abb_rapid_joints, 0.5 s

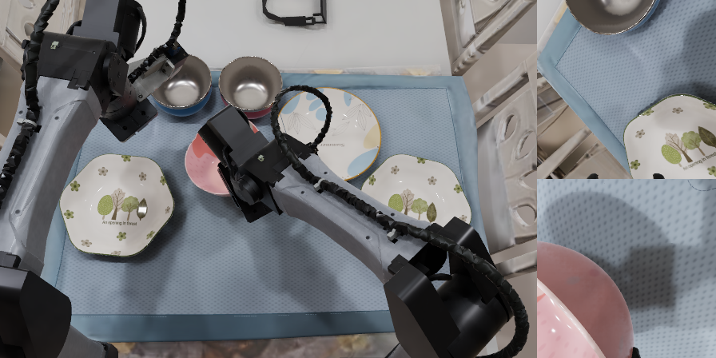R joints 42 100 71 -43 4 101, 296 16 88, 28 15 -95, -82 -48 -32, 3. L joints -10 97 93 -68 -9 39, 375 192 201, 34 10 -94, -68 -66 -32, 30. Camera -1 0 850, 38 -3 -92, -1 -100 3
T_ROB_R: MoveAbsJ [41.6,99.6,71.1,-43.0,4.0,100.7], vmax, fine, tool0;
T_ROB_R: g_MoveTo 3.2;
T_ROB_L: MoveAbsJ [-9.5,96.9,93.2,-67.9,-9.0,39.3], vmax, fine, tool0;
T_ROB_L: g_MoveTo 30.4;

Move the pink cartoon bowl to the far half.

T_ROB_R: MoveAbsJ [41.0,105.4,80.0,-42.5,3.8,100.0], vmax, fine, tool0;
T_ROB_R: g_MoveTo 0.0;
T_ROB_L: g_MoveTo 29.8;
